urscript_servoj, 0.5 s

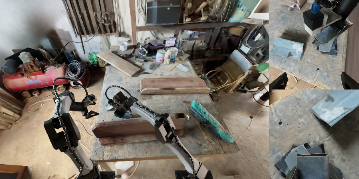R joints 47 149 138 -51 -8 -14, 404 180 64, 22 44 -87, 89 -46 -1, 51. L joints 26 113 94 -74 49 93, 382 322 161, 30 -69 -66, -92 -40 1, 92. Camera -83 42 872, 67 1 -75, 0 -100 -2
servoj([0.8175, 2.5918, 2.4119, -0.8946, -0.1402, -0.2419]) # right
rq_move(117) # right
servoj([0.4466, 1.9646, 1.6364, -1.2916, 0.8511, 1.6251]) # left
rq_move(4) # left

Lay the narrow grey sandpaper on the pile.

servoj([0.8277, 2.6153, 2.3382, -0.7917, -0.1319, -0.2294]) # right
rq_move(163) # right
rq_move(0) # left
